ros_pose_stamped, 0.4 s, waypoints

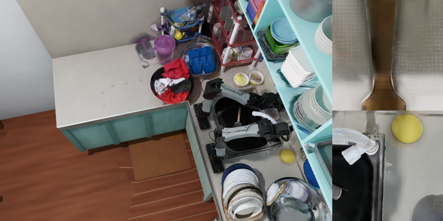R 283 -196 463, 48 1 -88, 3 -100 0, 92. L 457 -13 511, 100 -3 -5, -3 -100 0, 50. Camera -430 -580 1964, 10 42 -90, 97 -23 0
right_pose: {position: {x: 0.2828, y: -0.1965, z: 0.4629}, orientation: {x: -0.969, y: -0.012, z: -0.246, w: 0.002}}
right_gripper: {position: 0.0922}
left_pose: {position: {x: 0.4572, y: -0.0129, z: 0.5106}, orientation: {x: 0.726, y: -0.014, z: 0.687, w: 0.010}}
left_gripper: {position: 0.0496}

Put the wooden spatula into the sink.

right_pose: {position: {x: 0.2828, y: -0.1964, z: 0.4631}, orientation: {x: -0.969, y: -0.012, z: -0.247, w: 0.002}}
left_pose: {position: {x: 0.4565, y: -0.0084, z: 0.5237}, orientation: {x: 0.714, y: -0.009, z: 0.700, w: 0.000}}
left_gripper: {position: 0.0497}
